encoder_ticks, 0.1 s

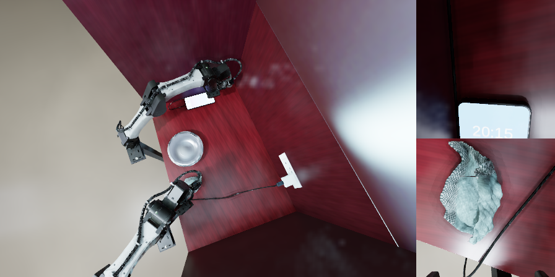R joints 32 62 54 -68 4 14, 181 -131 145, 24 6 -97, 30 -95 1, 66. L joints 8 141 130 -69 -5 16, 510 317 69, 16 12 -98, -12 -98 -14, 0. Camera 309 -113 1025, 8 20 -98, 92 -38 0
2414,2758,2660,1277,2094,2210,66,2139,3647,3527,1257,1988,2226,0

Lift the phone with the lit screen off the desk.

2414,2758,2660,1277,2094,2210,66,2126,3749,3639,1243,1969,2213,0
